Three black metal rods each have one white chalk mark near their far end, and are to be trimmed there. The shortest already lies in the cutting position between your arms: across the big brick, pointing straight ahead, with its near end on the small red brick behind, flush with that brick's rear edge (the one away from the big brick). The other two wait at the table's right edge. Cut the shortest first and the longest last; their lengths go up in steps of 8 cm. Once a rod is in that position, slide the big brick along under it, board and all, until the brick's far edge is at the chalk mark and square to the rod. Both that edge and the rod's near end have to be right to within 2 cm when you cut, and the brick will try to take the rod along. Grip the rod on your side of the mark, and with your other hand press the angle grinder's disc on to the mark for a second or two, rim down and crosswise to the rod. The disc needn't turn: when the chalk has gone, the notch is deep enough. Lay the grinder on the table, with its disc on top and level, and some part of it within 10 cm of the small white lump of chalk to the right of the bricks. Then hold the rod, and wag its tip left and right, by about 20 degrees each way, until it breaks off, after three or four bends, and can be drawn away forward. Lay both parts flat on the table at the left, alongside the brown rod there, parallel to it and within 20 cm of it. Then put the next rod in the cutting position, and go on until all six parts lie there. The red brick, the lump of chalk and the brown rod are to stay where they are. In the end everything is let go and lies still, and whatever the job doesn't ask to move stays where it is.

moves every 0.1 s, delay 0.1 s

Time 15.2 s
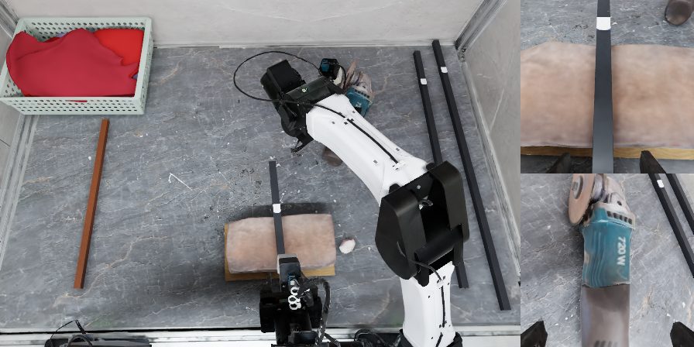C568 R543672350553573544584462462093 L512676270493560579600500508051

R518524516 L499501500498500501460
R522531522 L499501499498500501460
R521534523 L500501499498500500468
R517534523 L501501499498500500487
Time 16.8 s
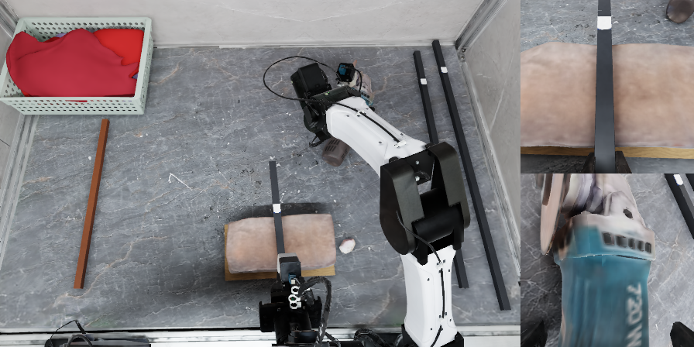C568 R555688361553573543584462461093 L512676270493561579600501508014

R499502500
hold
hold
hold
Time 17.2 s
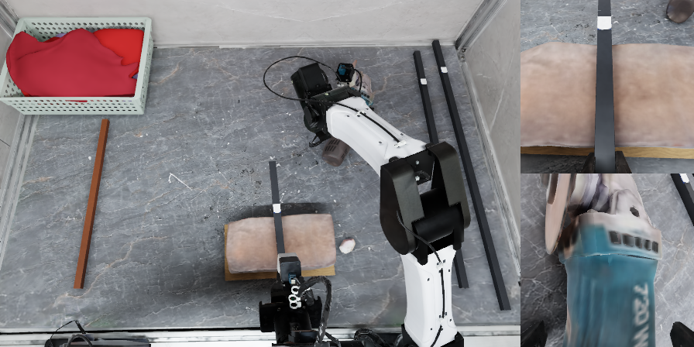C568 R555689361552574543585463462093 L512676270493561579600501508014

hold
R501500500499500499460
R501500500500500499460
R501500500500500500460
R501499500500500500460
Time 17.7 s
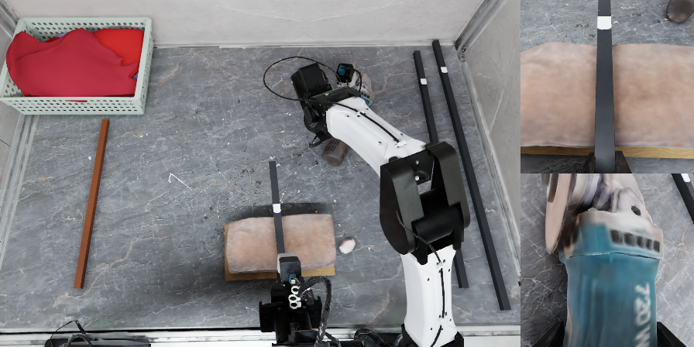C568 R555689361552574543585463462065 L512676270493561579600501508014

R501499500500500499460
R501499500500500499460
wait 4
R502499500501500504490
R503499499503500508490
R505498498505500516490
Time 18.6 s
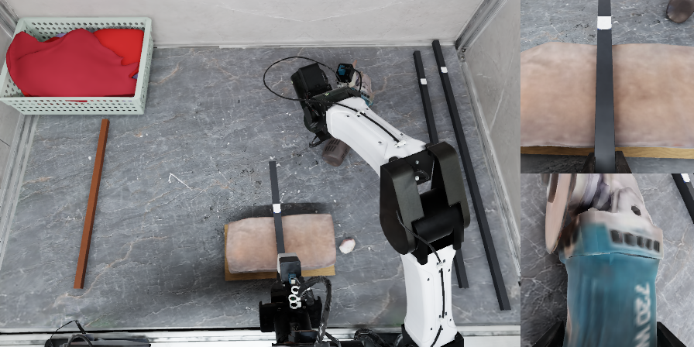C568 R555689361551574544585464462065 L512676270493561579600501508014

R507497497508499524490
R508497496510499533490
R509496496511499539490
R509496497512499542490
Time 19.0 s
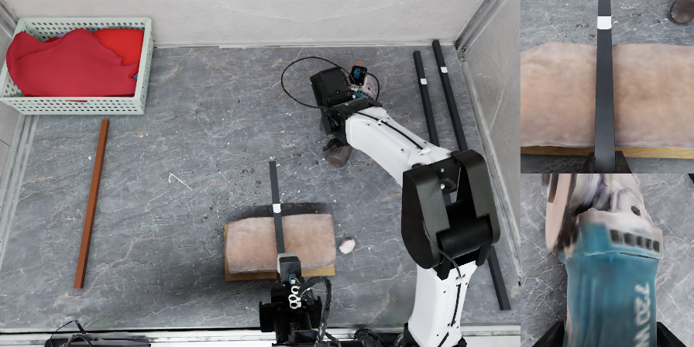C568 R557689360531580552592490461065 L512676270493561579600501508014

R508497497512499544490
R507497498512500542490
R505497498512501540490
R503497499511501534490
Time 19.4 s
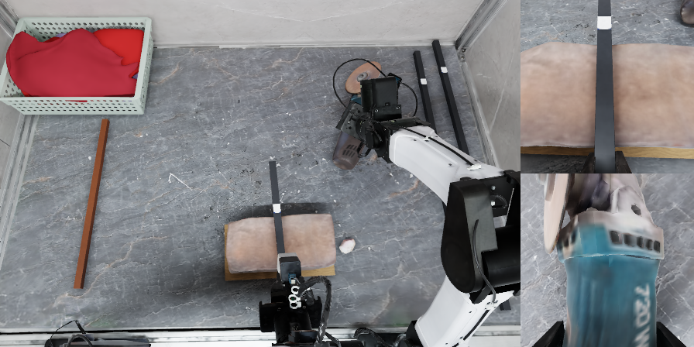C568 R561688358499579561588530463065 L512676270493561579600501508014

R501497500509502529490
R498497501506501520490
R496497502504501513490
R495497502502501509530
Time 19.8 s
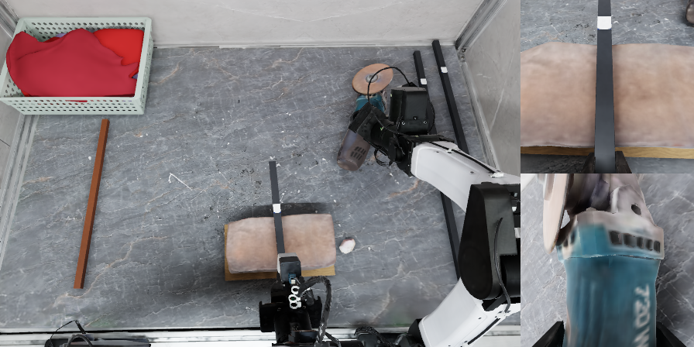C568 R563688357485574565581547465065 L512676270493561579600501508014

R495497502502502507530
R495497503502501507526
R493495504503500505500
R494493506503499504500
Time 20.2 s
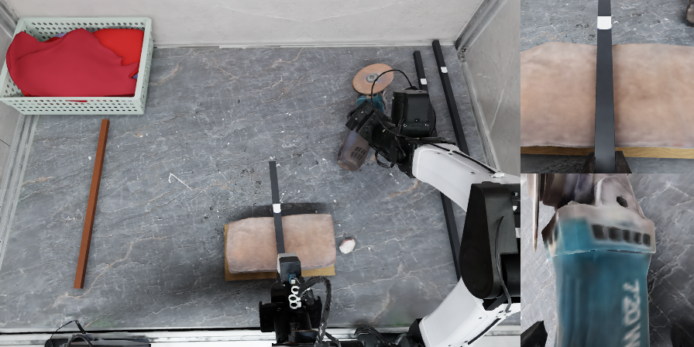C568 R563689357484574565577551462093 L512676270493561579600501508014

R495493505503499502500
R497495503
R498496503
R499497502
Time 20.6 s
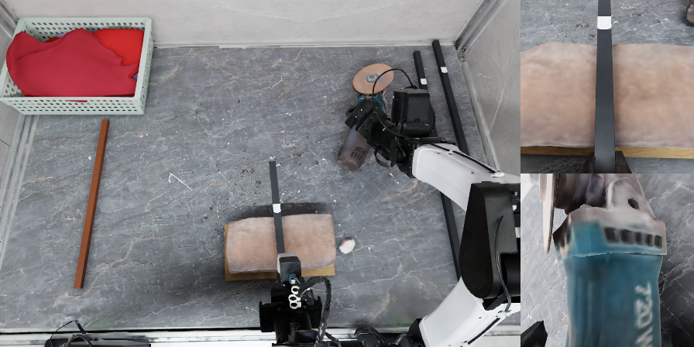C568 R562688358482573566576553463093 L512676270493561579600501508014

R500497501495499489500
R501497501490499478500
R502497501485500468500
R503501497482500462500
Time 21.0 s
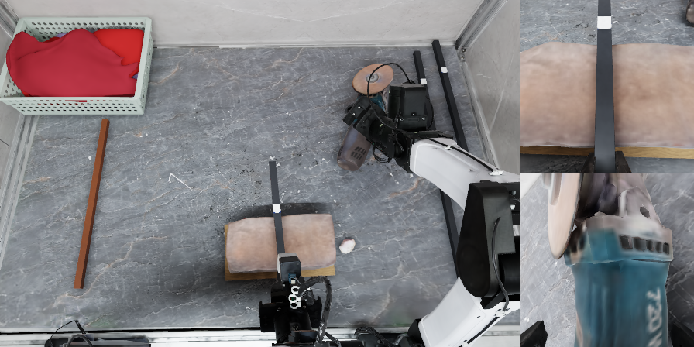C568 R561686360490577563582542462093 L512676270493561579600501508014

R508505492479501459500
R510502491479500459500
R511498492480500458500
R512495492480500458500
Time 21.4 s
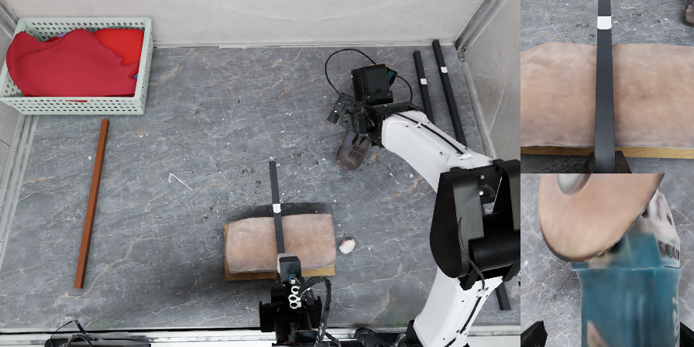C568 R560689360519585548591503458093 L512676270493561579600501508014

R512493493480500457500
R512492493480500456500
R511490492485499467500
R510489490490499478500
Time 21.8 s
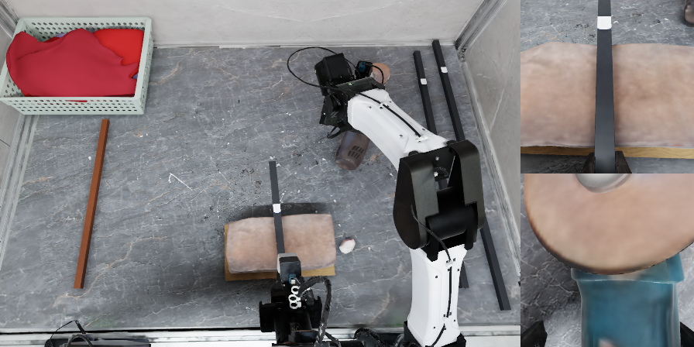C568 R561691362549580534585465461094 L512676270493561579600501508014

R509487490495499487500
R509488491496500490500
R509489492496500491500
R509490492496500491500
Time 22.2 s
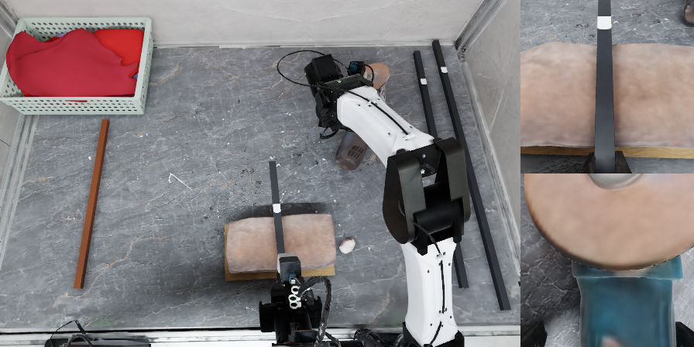C568 R561690361553578533583459463094 L512676270493561579600501508014

R507491493497500493500
R504494495498500495500
R502497496499500497500
R501498499
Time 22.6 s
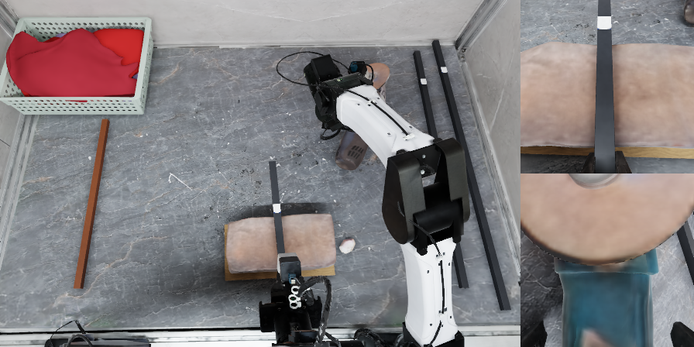C568 R563688359558575531581453464094 L512676270493561579600501508014

hold
hold
hold
R498498501498499497460
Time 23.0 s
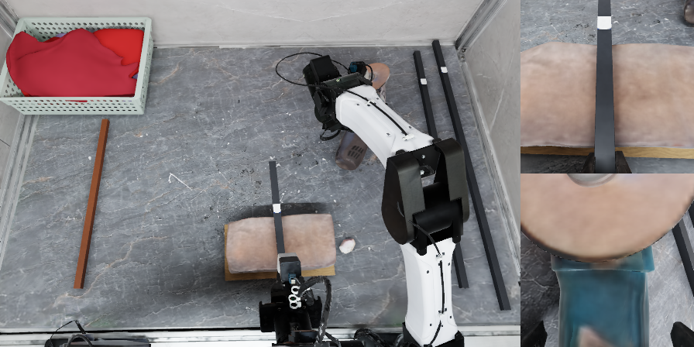C568 R563688359558575531580452464094 L512676270493561579600501508014

R497497501495499492460
R498499501496499493460
R501499500497499493460
R502499499498499496460
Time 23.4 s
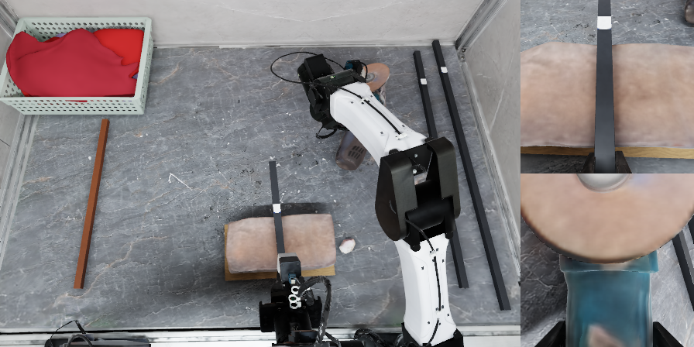C568 R562687360561573530578448465062 L512676270493561579600501508014

R502499500498499497460
R502499500498499497490
R502499500499499497490
R502491499499499497490
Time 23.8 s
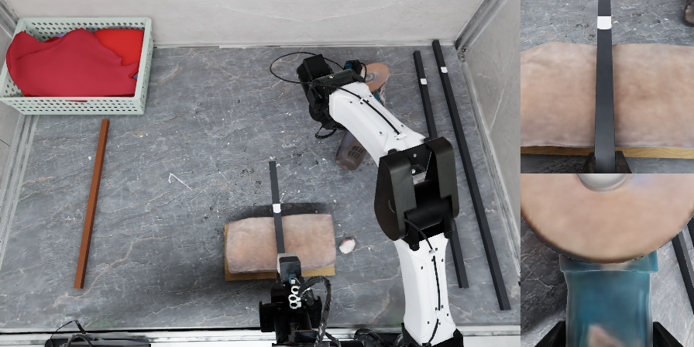C568 R562687360562573529578448466062 L512676270493561579600501508014

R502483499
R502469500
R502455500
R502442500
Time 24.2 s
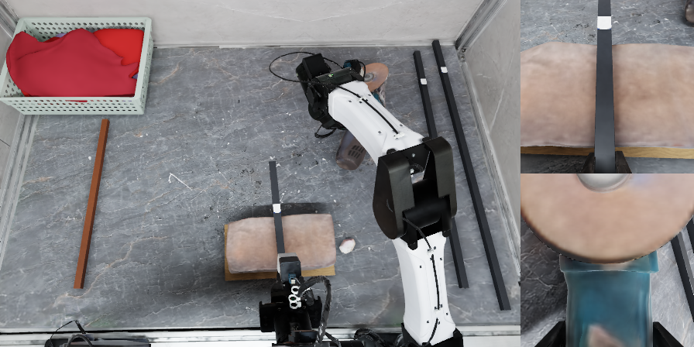C568 R562687359562574527578446469062 L512676270493561579600501508014

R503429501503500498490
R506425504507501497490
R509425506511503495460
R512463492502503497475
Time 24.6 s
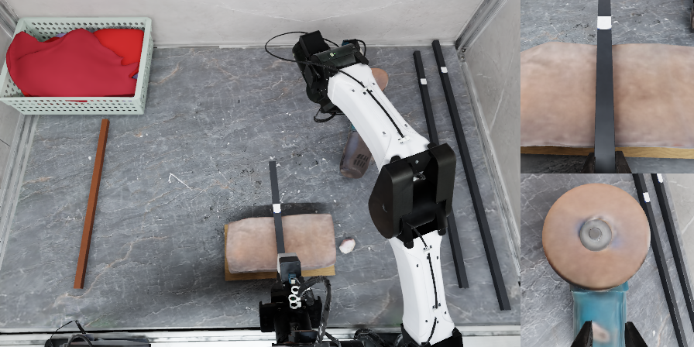C568 R559668362562572532579447468020 L512676270493561579600501508014

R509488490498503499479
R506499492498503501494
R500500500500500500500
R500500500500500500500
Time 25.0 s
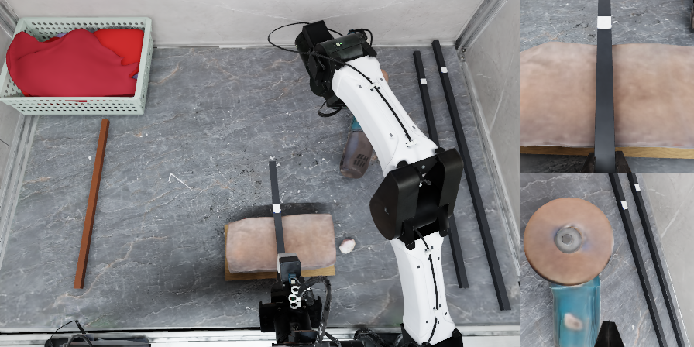C568 R561665360564570530576443470000 L512676270493561579600501508014

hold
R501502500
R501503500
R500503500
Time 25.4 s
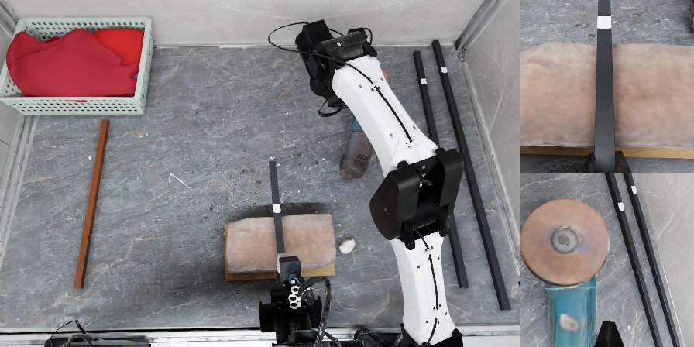C568 R562664360565569530576441471000 L512676270493561579600501508014

R500504500501502503500
R500504500501502503540
R500504500501502503540
R499504500501501503540
R499504500501501502540
R498504500500501502540
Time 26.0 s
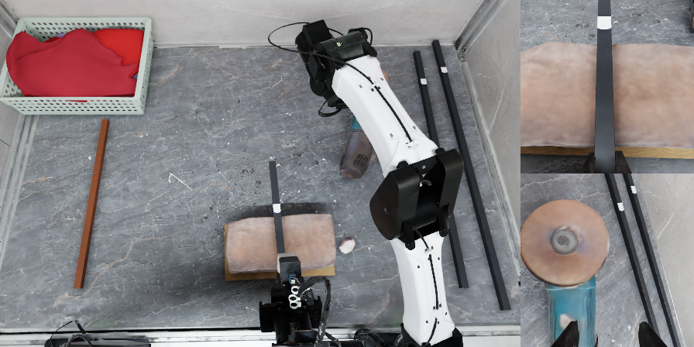C568 R562664360565569530576442470064 L512676270493561579600501508014

R498503500500500502521
R498502500500500502505
hold
hold
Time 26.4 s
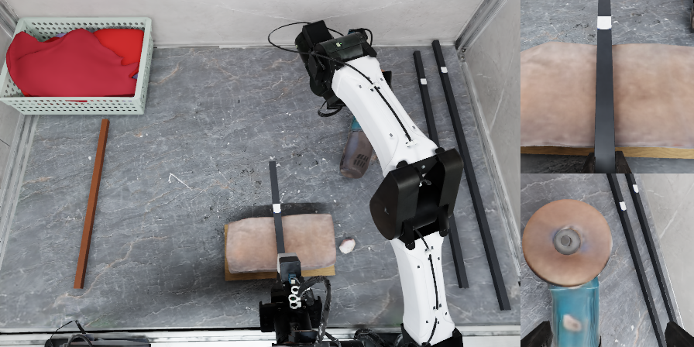C568 R561665360564570530576443469085 L512676270493561579600501508014

hold
hold
hold
R497507494501499501500
R493515489503498502500
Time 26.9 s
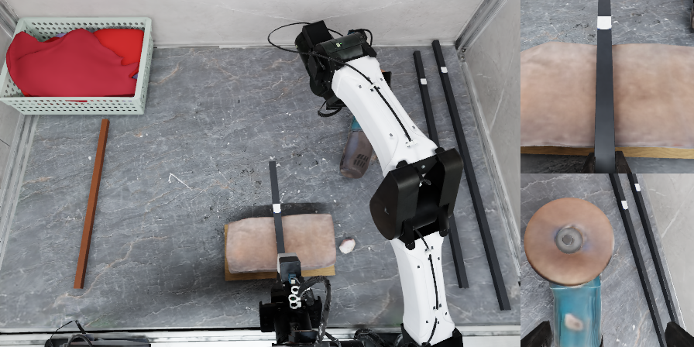C568 R561666360564571530577443470085 L512676270493561579600501508014

R488522484505497503500
R481517487511496506500
R479517494515495508500
R481520498517495509500
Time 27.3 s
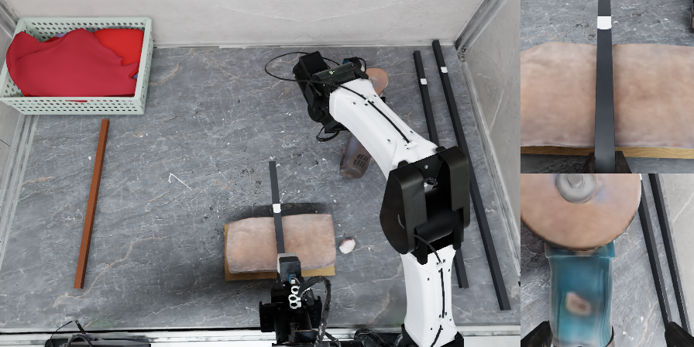C568 R560678350563572530578443474085 L512676270493561579600501508014

R494522510515497508500
R504522520512498506500
R506514526510499504500
R509510524507499502500
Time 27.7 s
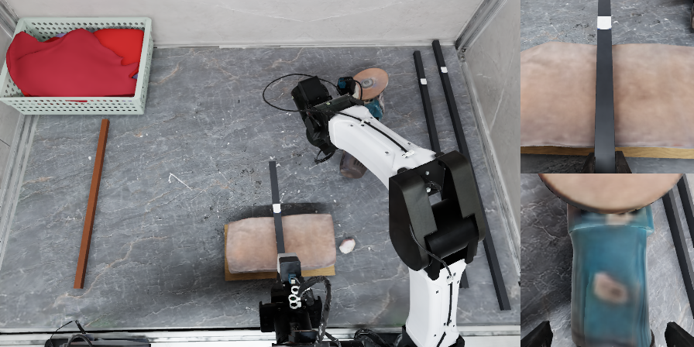C568 R560687351558572538581450470085 L512676270493561579600501508014

R508510517503499501500
R505514511
R505516507
R505518506
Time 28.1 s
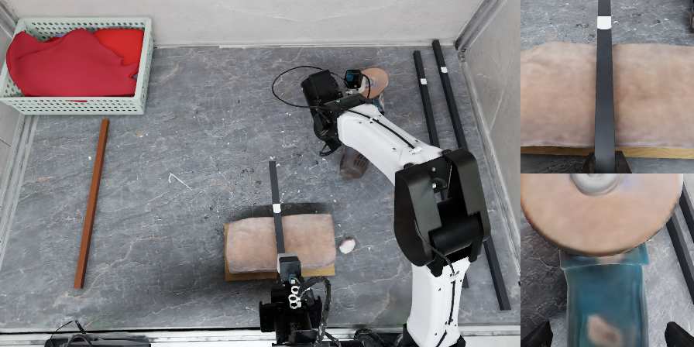C568 R562687355557571541582453468085 L512676270493561579600501508014

R504515505
R502513503
R501510502
R500509502
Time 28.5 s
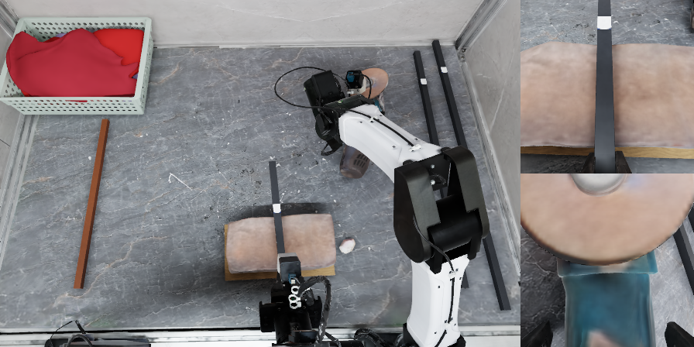C568 R563688356557571541582453468085 L512676270493561579600501508014

R500509501
R501509501
R501508501
R501506501
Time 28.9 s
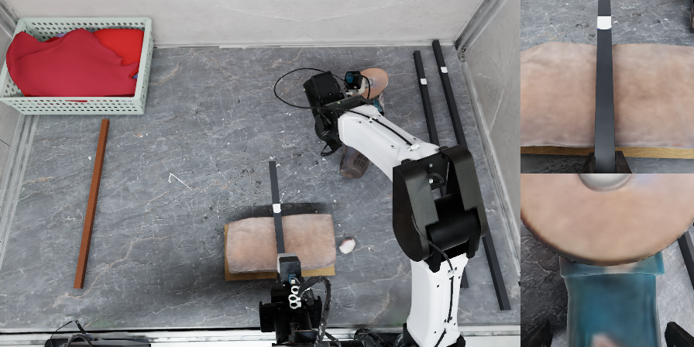C568 R563690356557572541582452469085 L512676270493561579600501508014

R500502501
hold
hold
hold
R502498500501500500460
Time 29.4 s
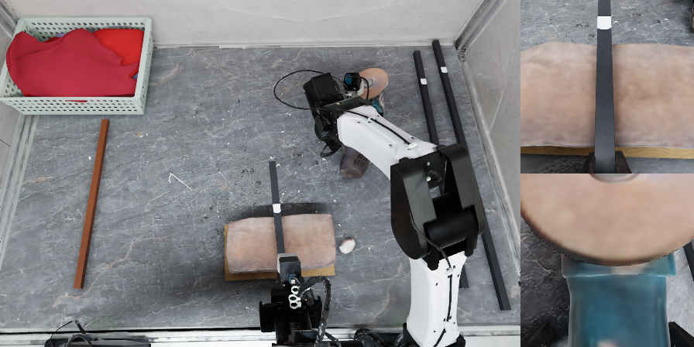C568 R563691356557572540582452470085 L512676270493561579600501508014

R503498500501500500460
R501498501501500501460
R499499501501499502460
R499500501501499502460
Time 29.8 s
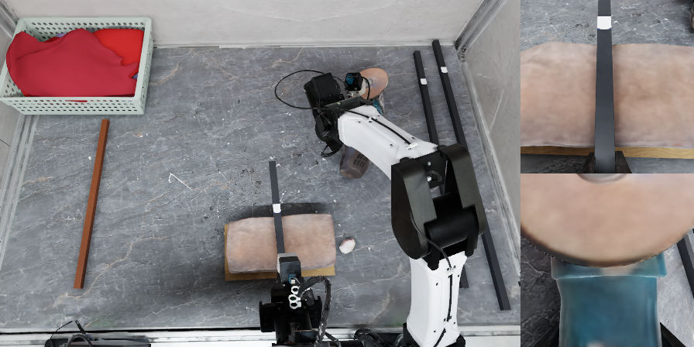C568 R564690356559571540581450469064 L512676270493561579600501508014

R498500501501499502460
R499499501
R499499501
R499491501
R499483501
R499469501
R499455501
R499442501
R499429501
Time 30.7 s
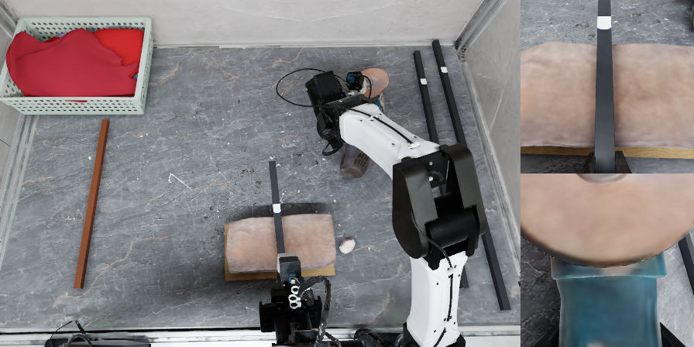C568 R564690356556574537583452471064 L512676270493561579600501508014

R500422501504500498490
R501416505508500496490
R503419510513501495490
R505422517519502494490
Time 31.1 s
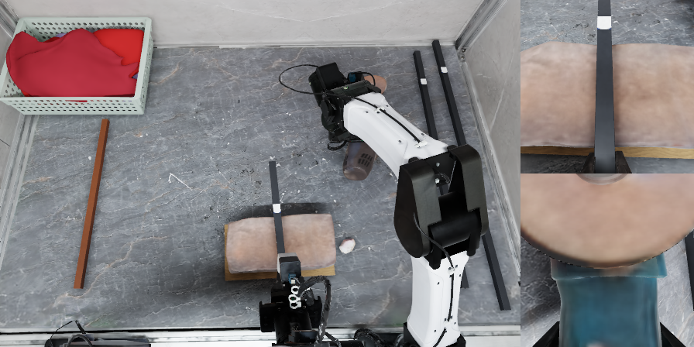C568 R563687351552581526585452480064 L512676270493561579600501508014

R506424521522502493490
R506424523523502493490
R506424524523502493490
R506424524523503493490
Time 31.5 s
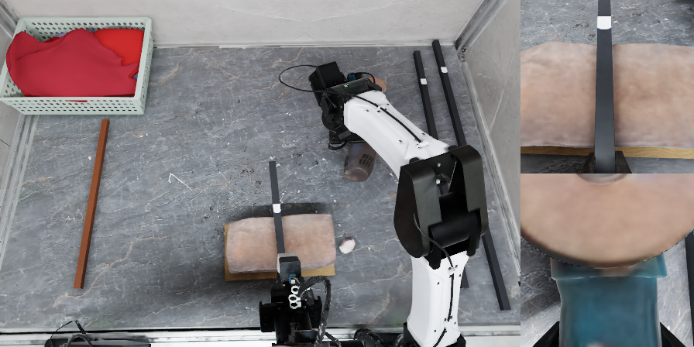C568 R563687350552582526586452481064 L512676270493561579600501508014

R507425523523503493490
R508430520522503493490
R511439513519503492490
R515448509516504491490
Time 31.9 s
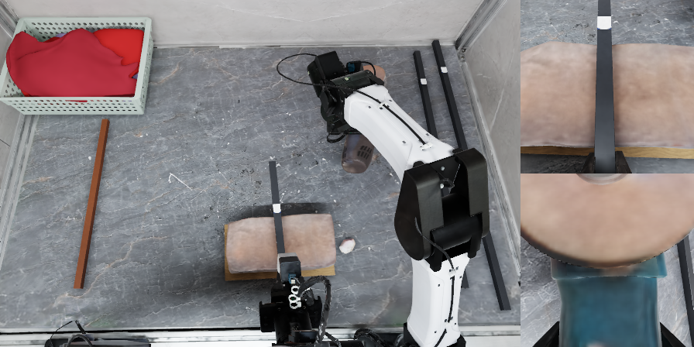C568 R560679354549580533587456478064 L512676270493561579600501508014

R516460508513504491490
R515472507509504492490
R512485506506504493490
R508493504504503495490
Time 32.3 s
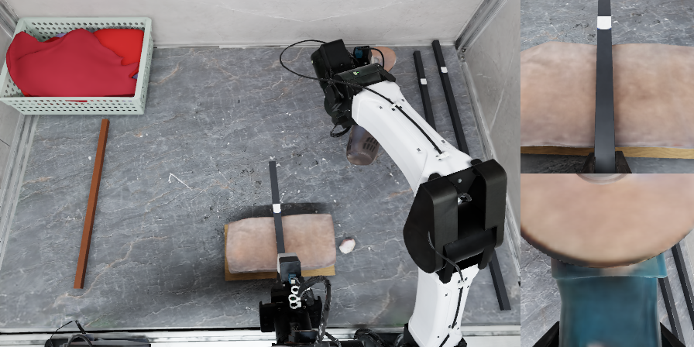C568 R562669356553575539585454473064 L512676270493561579600501508014

R506498502502502496490
R504501501501501497490
R503501501
R502501501
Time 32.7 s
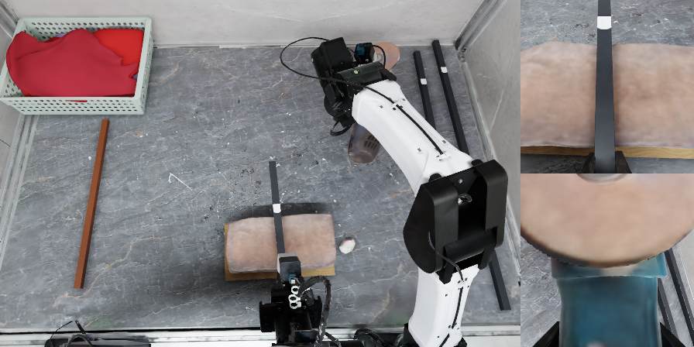C568 R563668356555573540583453471064 L512676270493561579600501508014

R500492498503493492490
R498483493505485486490
R497471488507477479490
R492460487509472475490
R489450493513469474490
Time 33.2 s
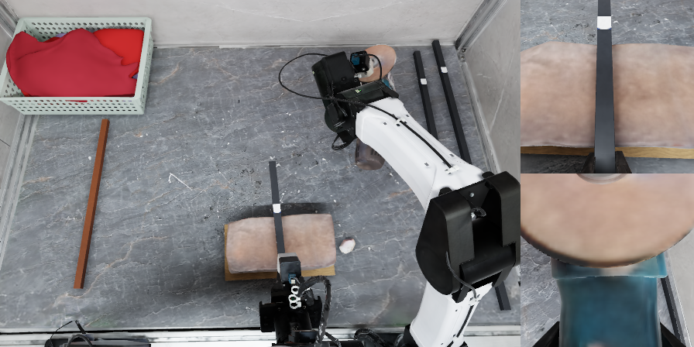C568 R563666350556566550580442486064 L512676270493561579600501508014

R487446500516468474490
R487447503517468474490
R486448505518468475490
R483448506518466476490
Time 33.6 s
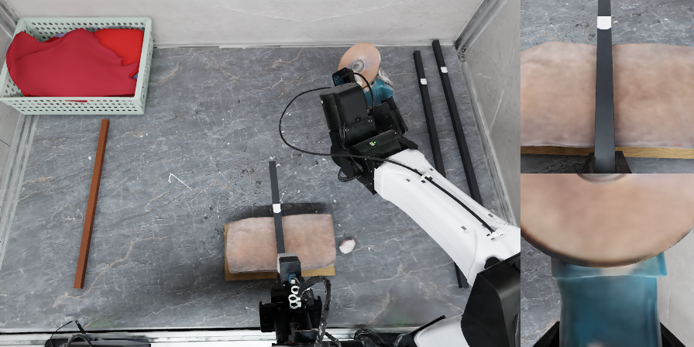C568 R562654344550548572565424506064 L512676270493561579600501508014

R479446507519465477490
R473441508521462479490
R466437509522458482490
R460435508523454484490
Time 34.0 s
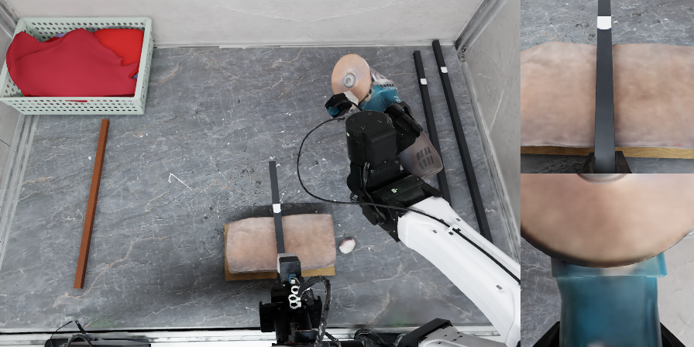C568 R563647338540535585537409520064 L512676270493561579600501508014

R456434506524452485490
R453436503525450485490
R448438499526448485490
R443441495526445485490
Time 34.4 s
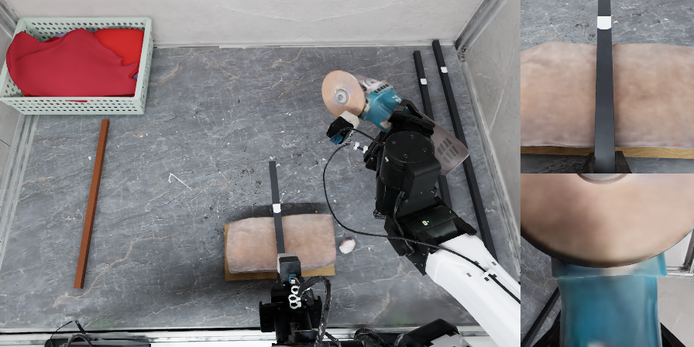C568 R562640333519529594512405527064 L512676270493561579600501508014

R439442491527443484490
R435443486529442484490
R433445480529440484490
R430450476529439483490
